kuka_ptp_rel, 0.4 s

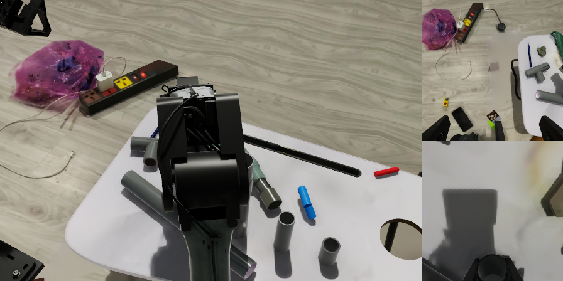R joints 34 110 72 -50 1 -6, 291 -41 15, 3 0 -100, 64 -77 2, 27. L joints 13 76 98 -83 7 11, 276 273 307, 50 -1 -87, 0 -100 2, 95. Camera -207 -337 817, 59 31 -75, 47 -88 0

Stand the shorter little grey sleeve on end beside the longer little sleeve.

R: PTP_REL {A1 -5.13, A2 -2.85, A3 4.00, A4 -1.06, A5 -1.34, A6 -3.55}
R: GRIP(0.0)
